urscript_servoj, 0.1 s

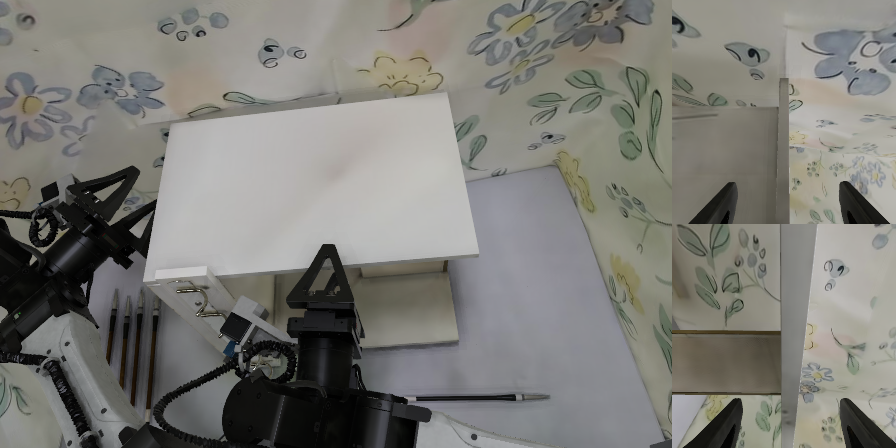R joints 81 87 75 -20 80 -59, 219 87 342, 100 -1 -10, 10 2 100, 70. L joints 48 78 64 -16 81 -64, 328 345 331, 82 -56 -8, 11 2 99, 70. Camera 38 5 881, 40 14 -91, 5 -99 -13
servoj([1.4129, 1.5215, 1.3167, -0.3578, 1.3933, -1.0337]) # right
rq_move(66) # right
servoj([0.8369, 1.3652, 1.1091, -0.2765, 1.4113, -1.1243]) # left
rq_move(65) # left

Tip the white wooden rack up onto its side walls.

servoj([1.4120, 1.5194, 1.3120, -0.3613, 1.3876, -1.0309]) # right
rq_move(67) # right
servoj([0.8368, 1.3658, 1.1067, -0.2801, 1.4070, -1.1217]) # left
rq_move(67) # left
